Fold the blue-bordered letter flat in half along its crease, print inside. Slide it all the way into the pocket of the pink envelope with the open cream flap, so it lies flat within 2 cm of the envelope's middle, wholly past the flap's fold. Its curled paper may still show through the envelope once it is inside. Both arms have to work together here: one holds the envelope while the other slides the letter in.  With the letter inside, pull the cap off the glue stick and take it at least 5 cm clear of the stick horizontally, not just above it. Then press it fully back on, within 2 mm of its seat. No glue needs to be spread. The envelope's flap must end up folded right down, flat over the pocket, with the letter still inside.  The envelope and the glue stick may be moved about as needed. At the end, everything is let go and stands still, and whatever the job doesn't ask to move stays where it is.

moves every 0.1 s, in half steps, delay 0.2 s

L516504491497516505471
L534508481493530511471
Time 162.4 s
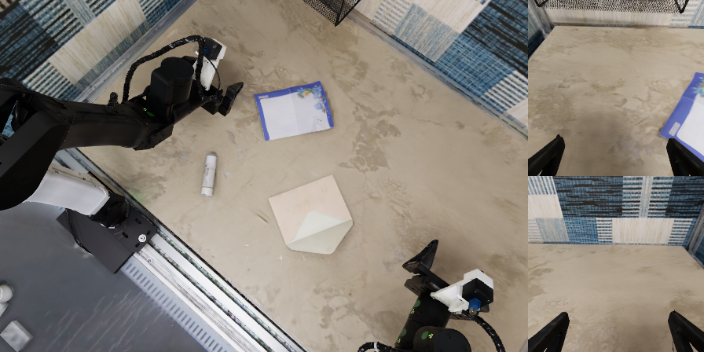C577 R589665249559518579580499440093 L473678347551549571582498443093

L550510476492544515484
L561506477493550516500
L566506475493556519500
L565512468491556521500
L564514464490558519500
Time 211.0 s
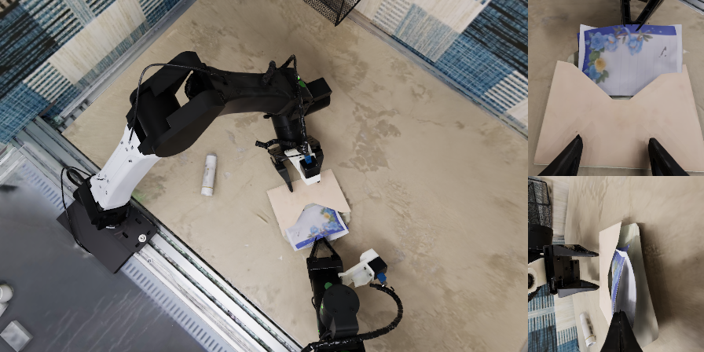C577 R527682259497552586521584450001 L520691287531557424408498461060

R517518504478510487500 L488524510509502508500
R518520503476510487500 L489524509509504508500
R515524508478510487500 L491522508509504508500
R513528512482510489500 L490522506509504508500
R510530518487508490509 L490522503508504506500
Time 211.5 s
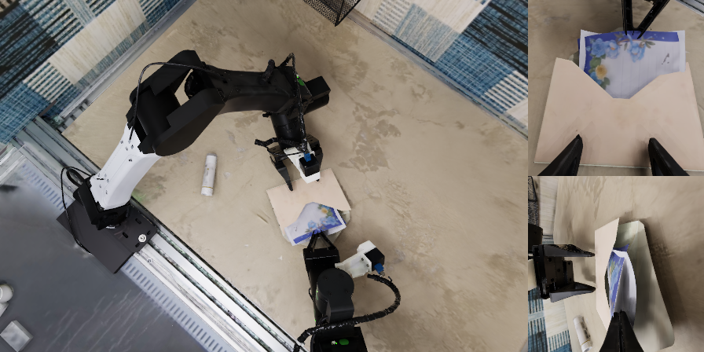C577 R526683262500560580523578442002 L520691288531557424408498461060

R508532522489508491500 L490522501508504506500
R507528523491508492500 L490522498508504506500
R505524525494506492509 L492522494506504508500
R507522518495506494500 L492522494508504506500
R509518511495506494500 L492522494507504505500
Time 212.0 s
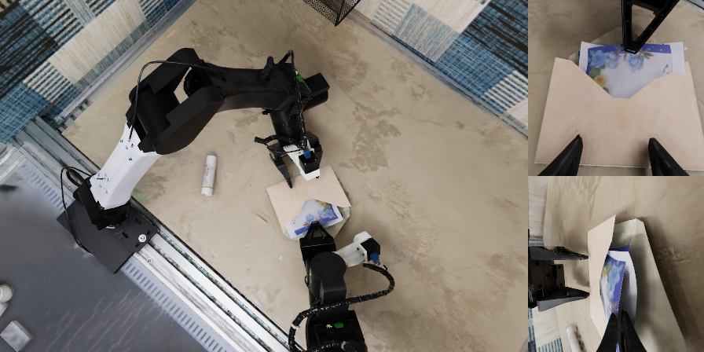C577 R525686266502563578524575439006 L519691289532558425408498460060

R509514511496506495509 L492522494505504506500
R507514515498506494500 L492522494505504506500
R506516519498506494500 L492522494507504505500
R506512519499506496500 L492522494507504505500
R509508513499508496500 L492522494505504506500
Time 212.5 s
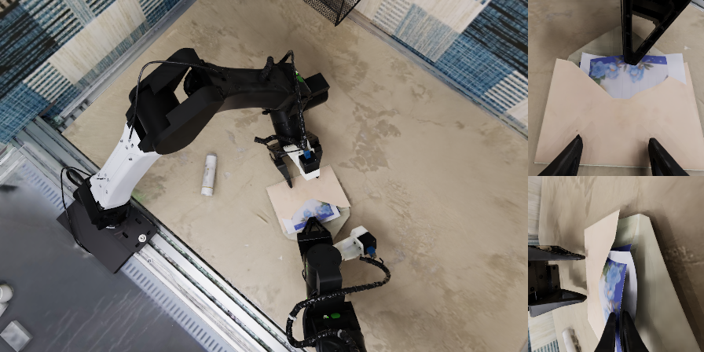C577 R524688269502565576525574437008 L519691289532558425408498460060

R512506508500508494500 L492522494505504506500
R514506507500508494500 L492522494505504506500
R514506507500508494500 L492522494505504506500
R514506507500508494509 L492522494505504506500
R514504504500506494500 L492522494505504506500
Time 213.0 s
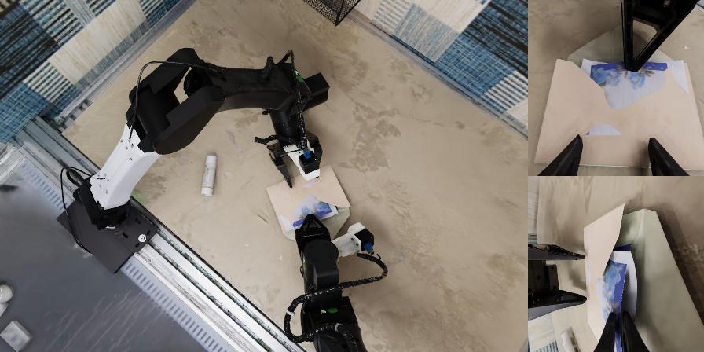C577 R524688270502565576525574437008 L519691289531558425408498460060

R515502503500506494500 L492520494505504506500
R515500503502506496500 L492520494505504506500
R514498501502506496500 L492520494505504506500
R514498501502506496500 L492520494505504506500
R514498501502506496500 L492520494505504506500
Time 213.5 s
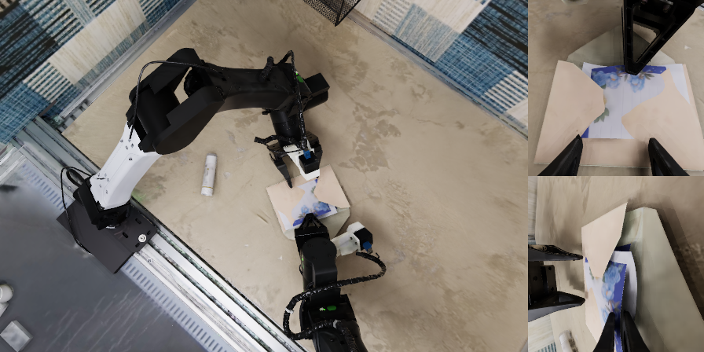C577 R523689270502565576525573436009 L519691289531558425408498460060

R514498501502506496500 L492520494505504506500
R513498502502506496500 L492520494505504506500
R511498501 L492520494505504506500
R508498501 L492520494505504506500
R508498501 L492520494505504506500
R508498501 L492520494505504506500
R508498501 L492520494505504506500
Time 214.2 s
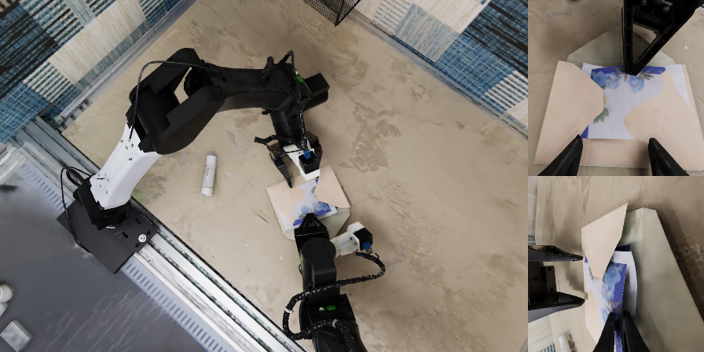C577 R523689270503565576525573436009 L519691289531558425408498460060

R506498500 L492520494505504506500
R506498500 L492520494505504506500
R503498500 L492520494505504506500
L492520494505504506500
L492520494505504506500
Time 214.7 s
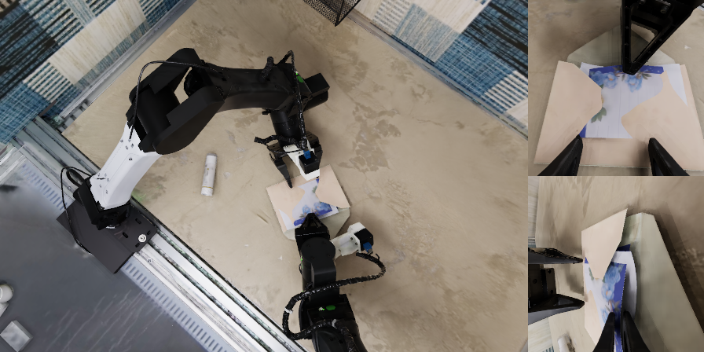C577 R524689270505565576525573436009 L519691289531558425408498460060

L492520494505504506500
L492520494505504506500
L492520494505504506500
L492526494505504506500
L492532494505504506500
R497498505 L492532494505504506500
R496498511 L492532494505504506500
R496498517 L492532494505504506500
R495498522 L492532494505504506500
R494498521 L492532494505504506500
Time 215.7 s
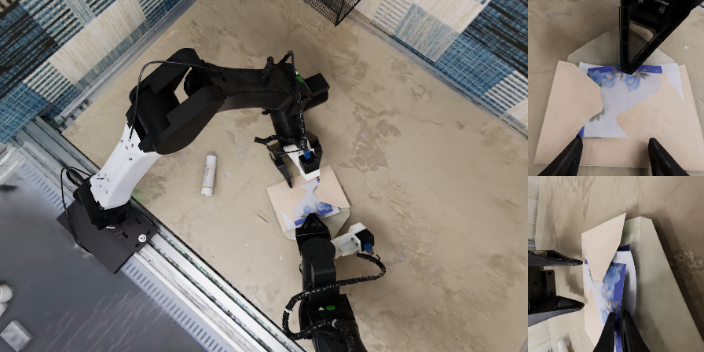C577 R525689270506565576525573436009 L519691289531558425408498460060

R493496516 L492532494505504506500
R490496513 L492532494505504506500
R489496512 L492532494505504506500
R489496512 L492532494505504506500
R489496512 L492532494505504506500
R491496511501494504500 L491532492505504506500
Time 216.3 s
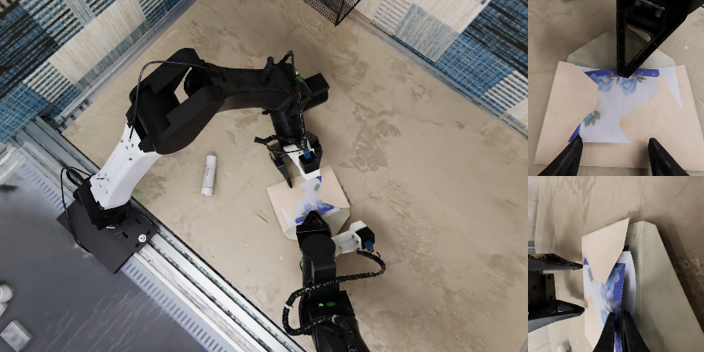C577 R525689272507565576525572436009 L519691289532558425408498460060

R490496506501494504500 L492532494505504506500
R488496505501494504500 L492532494505504506500
R490496503501494504500 L492532494505504506500
R490496503501494504500 L492532494505504506500
R490496503503496503500 L491532492505504506500
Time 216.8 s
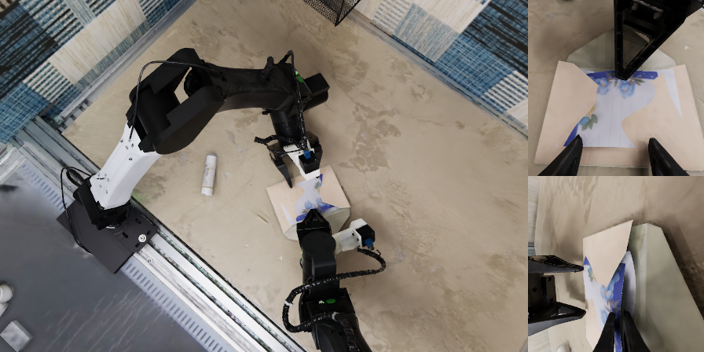C577 R526689273507565576525572435009 L519691289532558425408498460060

R488496502 L492532494505504506500
R490496503 L492532494505504506500
R493496504 L491532492505504506500
R494496502 L492532494505504506500
R494496502 L492532494505504506500
R494496502 L491532492505504506500
R497496503 L491532492505504506500
R497496503 L492532494505504506500
R496496501 L492532494505504506500
R496496501 L491532492505504506500
R497496503 L491532492505504506500
R497498503 L491532492505504506500
R497496503 L491532492505504506500
R497496500 L491532492505504506500
R498498501 L492532494505504506500
L492532494506504508500
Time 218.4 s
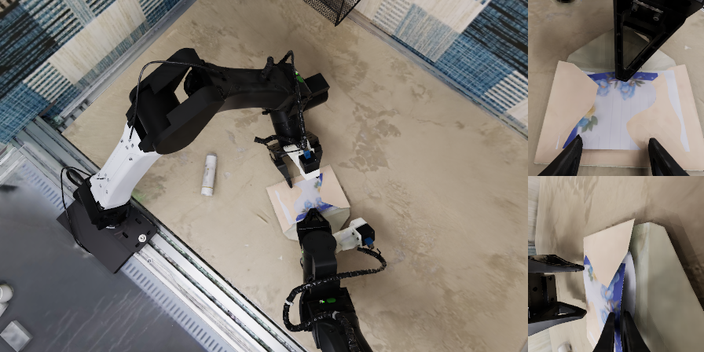C577 R525689273507565576525573436009 L519691289532558425408498460060

R498498501500498500514 L492524494505504506500
R500498500500500500507 L492516494505504506500
R505494493 L492516494505504506500
R510492484 L491516492505504506500
R511488482 L491516492505504506500
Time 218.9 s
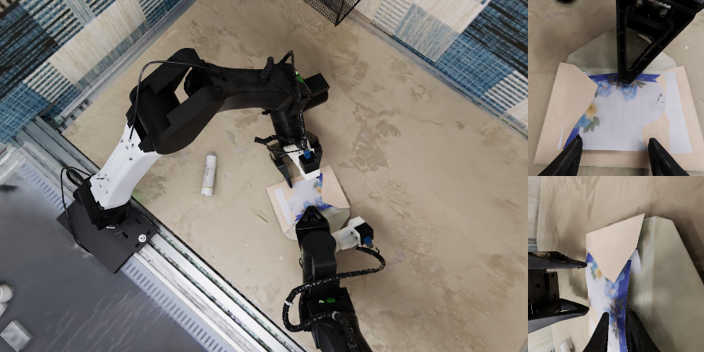C577 R524689273505565576525573436017 L519691289532558425408498460060

R513486478 L492516494505504506500
R516486479 L491516492505504506500
R517486477 L491516492505504506500
R517486480 L491516492505504506500
R517492483 L491514492505504506500
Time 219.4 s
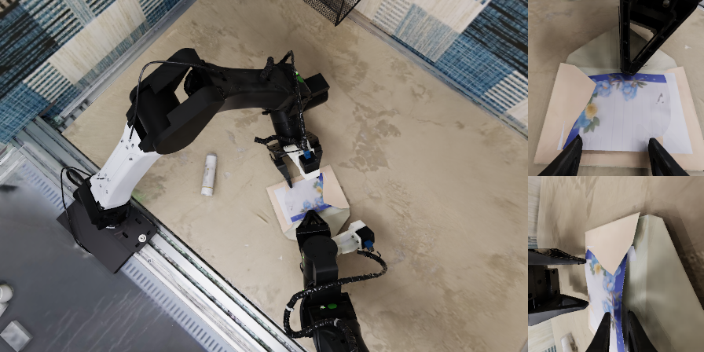C577 R524687271503564577525574437016 L519692289531558425408498460060

R520506480493504495500 L491514492505504506500
R520516478490504495500 L491514492505504506500
R522516479490504495500 L491514492505504506500
R520514480490504495500 L491514492505504506500
R518514482490504495500 L491514492505504506500
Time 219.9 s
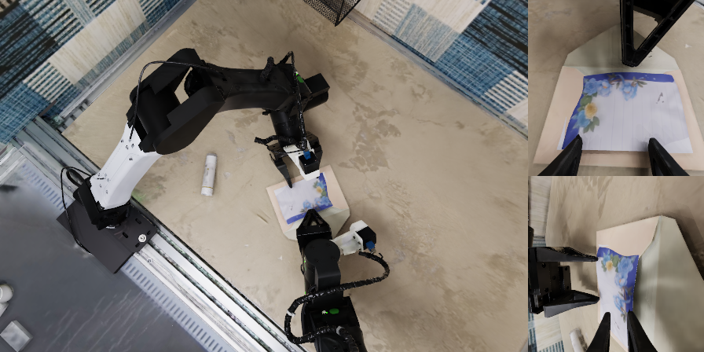C577 R524684271502562578525576440016 L519692289531558425408498460060

R517512483492504497500 L491514492505504506500
R515512487495504497500 L491514492505504506500
R511508491496504498500 L491514492505504506500
R507504496 L491514492505504506500
R506500500 L491514492505504506500
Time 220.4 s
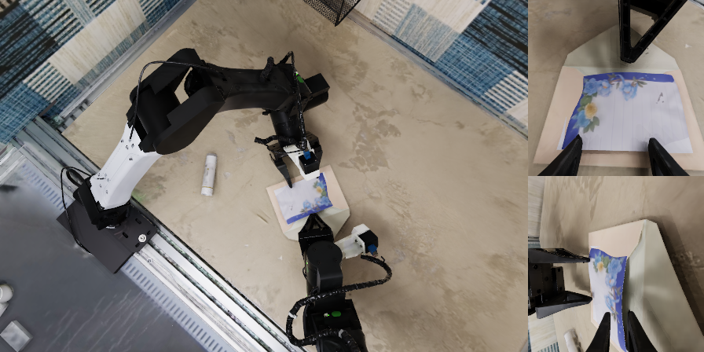C577 R525686268503565576525573437016 L519692289531558425408498460060

R504498502 L491514492505504506500
R503496503 L491514492505504506500
R503496503 L491514492505504506500
R501496504 L491514492505504506500
R500496503 L491514492505504506500
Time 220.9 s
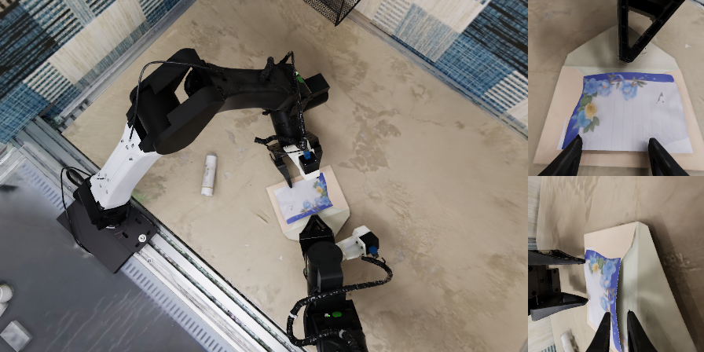C577 R526687268504565576525572436016 L519692289531558425408498460060

R500496503 L491514492505504506500
R500496503 L491514492505504506500
R500498503 L491514492505504506500
L491514492505504506500
R499456490493492504500 L491514492505504506500
R499414474485486507500 L491514492505504506500
R507396447473478512500 L491514492505504506500
R511416417461470512500 L491514492505504506500
R512502387445468513484 L491514492505504506500
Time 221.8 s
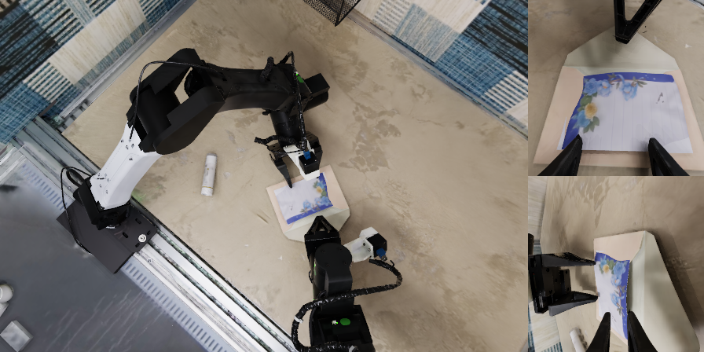C577 R528672268502563577524575438016 L519692289531558425408498460060

R504566375437466512484 L491514492505504506500
R495590383441466514500 L491514492505504506500
R486590412456470514500 L491514492505504506500
R478584437470474515500 L491514492505504506500
R475580455479478513500 L491514492505504506500
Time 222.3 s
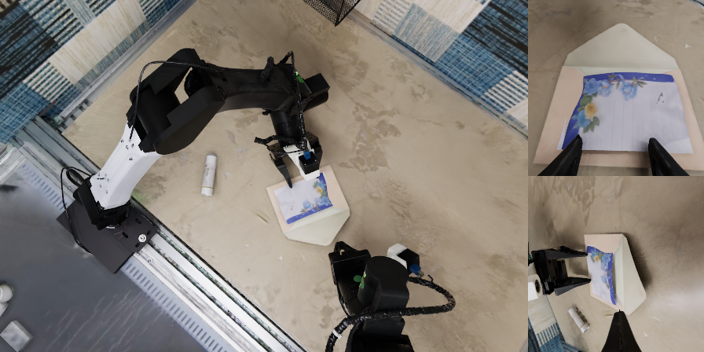C577 R536672252492580559527559424000 L519692289531558425408498460060

R479560473485482510500 L491514492505504506500
R481546490494486508500 L491514492505504506500
R483536501499488508500 L491514492505504506500
R484536503499490508500 L491514492505504506500
R486534502498492507500 L491514492505504506500
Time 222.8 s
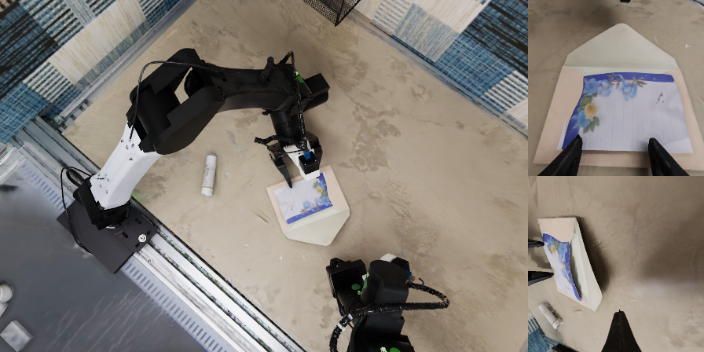C577 R534683247486585551530553421000 L519692289531558425408498460060

R486528502500492506500 L491514492505504506500
R486528502500492506500 L491514492505504506500
R485528497498492507500 L491514492505504506500
R485530497498492507500 L491514492505504506500
R485524497498492507500 L491514492505504506500
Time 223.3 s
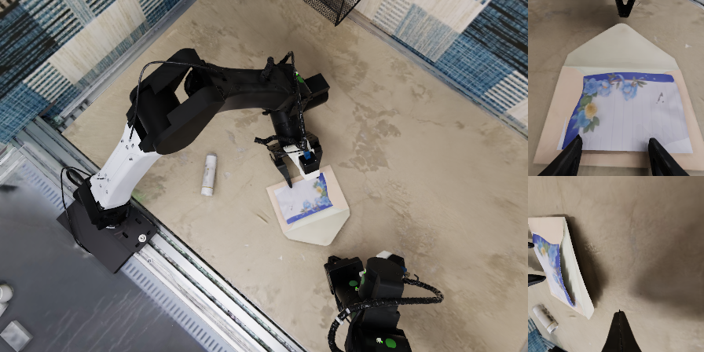C577 R534687248485585551530553421000 L519692289531558425408498460060

R486520496498492507500 L491514492505504506500
R485514495498492507500 L491514492505504506500
R486512493498494507500 L491514492505504506500
R487514490497494505500 L491514492505504506500
R487514490497494505500 L491514492505504506500
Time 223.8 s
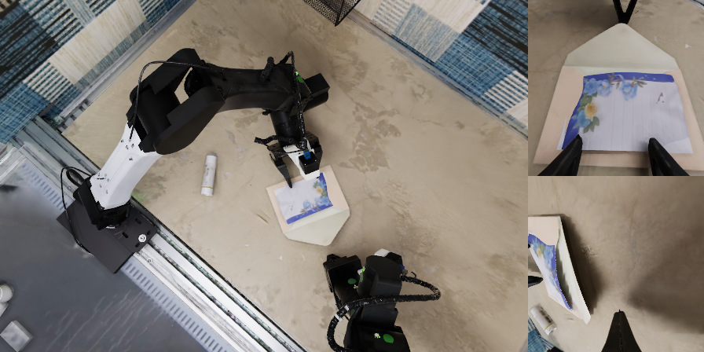C577 R534689249484584551531554421000 L519692289531558425408498460060

R489514491497494505500 L491514492505504506500
R490508495498496504500 L492514494505504506500
R496502498 L491514492505504506500
L491514492505504506500
L491514492505504506500
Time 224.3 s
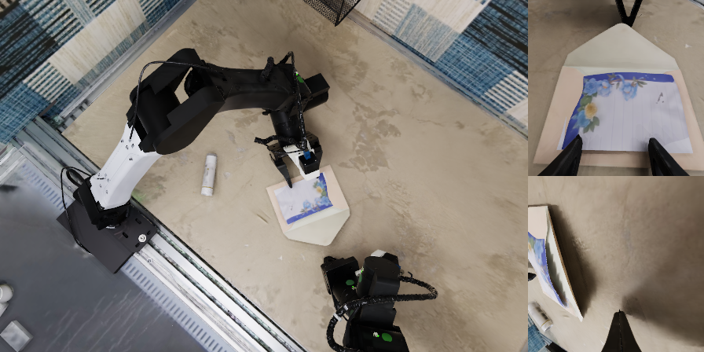C577 R532690247480584550531553421000 L519692289531558425408498460060

L491514492505504506500
L492514494505504506500
L491514492505504506500
R493502516 L491520492505504506500
R487504534 L492526494505504506500
R482494550 L491526492505504506500
R482472565 L492524494505504506500
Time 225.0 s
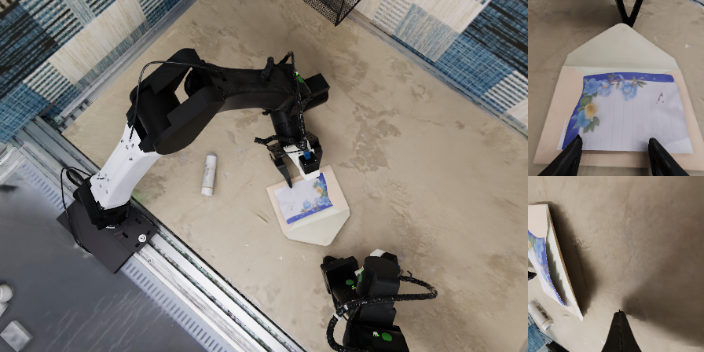C577 R531692247479585548531552421000 L519692289531558425408498460060

R500500500500500500500 L500500500500500500500
R500500500
R509508477
R502500490
R500500494
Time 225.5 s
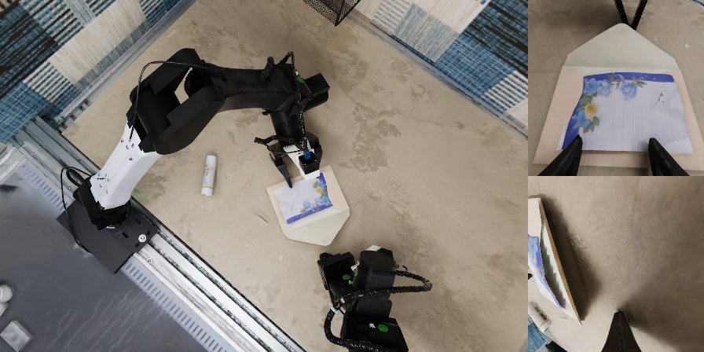C577 R531692249478584549531553421000 L519692289531558425408498460060

R500500494
R500500494
R500500494
hold
hold
hold
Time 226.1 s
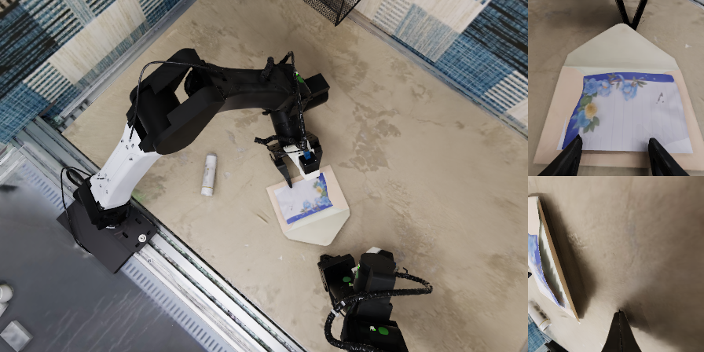C577 R530692248478585548531553421000 L519692289531558425408498460060

hold
hold
R502484509500502497500 L500516500501500502490
R503468516502502496500 L498528501501500502490
R499466535 L498528501501500502494
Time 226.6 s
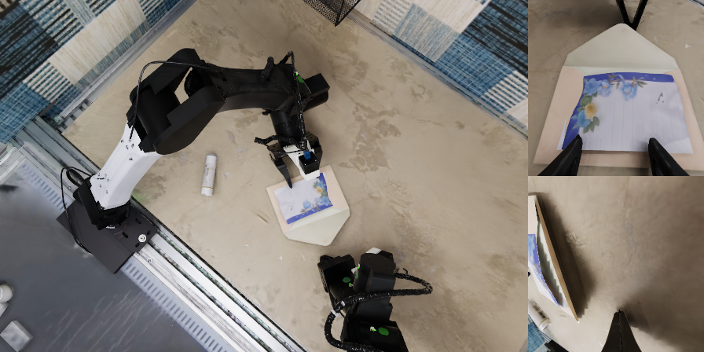C577 R531692247478585548531553421000 L519692289531558425408498460057

R490468556 L498526501
R482466568 L498526501
R480466567 L497526500
R479460568 L496526501
R480456569501506502500 L496526501505502503500
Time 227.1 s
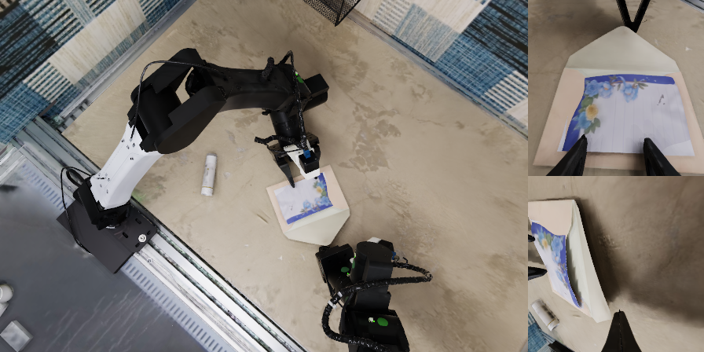C577 R528687255479585549534553422000 L520692289532556424408498460051

R477472569498506501500 L496526501505502503500
R476486570496506501500 L496526501505502503500
R476508570496506501500 L495496507504490505500
R477522569498506501500 L495468512505478506500
R486520551 L495466512505478506500
